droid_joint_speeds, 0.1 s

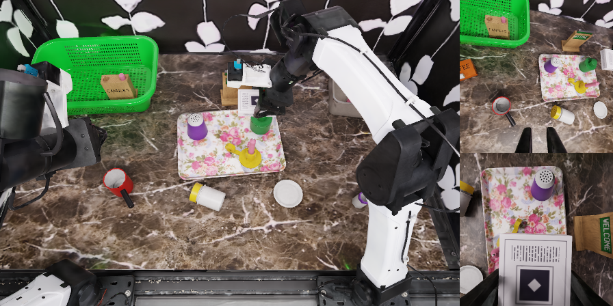R joints 22 122 120 -75 -21 -67, 407 -74 182, 6 42 -90, 100 -1 7, 64. L joints -29 57 76 -68 -9 -30, 238 219 307, 64 -16 -75, 4 -97 24, 16. Camera -3 -2 719, 45 -1 -89, 0 -100 1

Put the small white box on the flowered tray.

[0.07, 0.68, 0.87, -0.22, -0.04, -0.08, 0.43, 0.00, 0.00, 0.00, 0.00, 0.00, 0.00, 0.83]
